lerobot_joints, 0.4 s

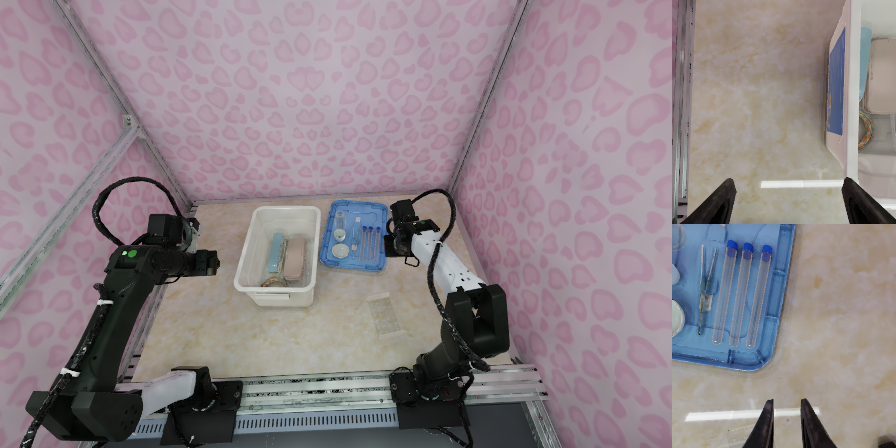R joints 8 88 70 -47 4 8, 361 -267 145, 42 -1 -91, -2 -100 1, 20. L joints -2 68 75 -68 -1 -3, 278 294 243, 48 0 -88, 0 -100 0, 79. Camera -136 -77 896, 63 0 -77, -4 -100 -3
{"right_j1.pos": 8.3, "right_j2.pos": 87.7, "right_j3.pos": 70.0, "right_j4.pos": -47.2, "right_j5.pos": 4.0, "right_j6.pos": 7.7, "right_grip.pos": 22, "left_j1.pos": -2.4, "left_j2.pos": 68.4, "left_j3.pos": 75.1, "left_j4.pos": -67.8, "left_j5.pos": -1.4, "left_j6.pos": -2.6, "left_grip.pos": 83}

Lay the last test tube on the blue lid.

{"right_j1.pos": 8.3, "right_j2.pos": 86.6, "right_j3.pos": 70.0, "right_j4.pos": -46.3, "right_j5.pos": 3.4, "right_j6.pos": 7.2, "right_grip.pos": 22, "left_j1.pos": -2.4, "left_j2.pos": 68.4, "left_j3.pos": 75.1, "left_j4.pos": -67.8, "left_j5.pos": -1.4, "left_j6.pos": -2.6, "left_grip.pos": 82}
